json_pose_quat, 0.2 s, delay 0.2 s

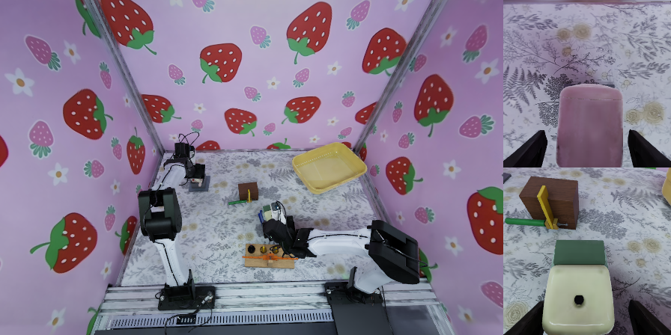R 260 -34 91, 78 15 -60, 21 -98 3, 77. L 508 335 114, 53 -1 -85, -2 -100 0, 78. Camera -128 76 911, 64 -2 -77, -3 -100 0
{"right": {"position": [0.260, -0.034, 0.091], "rotation": [0.032, -0.890, -0.101, -0.444], "gripper": 0.077}, "left": {"position": [0.508, 0.335, 0.114], "rotation": [0.001, 0.962, -0.010, 0.274], "gripper": 0.078}}

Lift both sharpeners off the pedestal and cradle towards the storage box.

{"right": {"position": [0.270, -0.023, 0.080], "rotation": [0.065, -0.882, -0.103, -0.456], "gripper": 0.078}, "left": {"position": [0.524, 0.333, 0.105], "rotation": [0.004, 0.956, -0.019, 0.293]}}
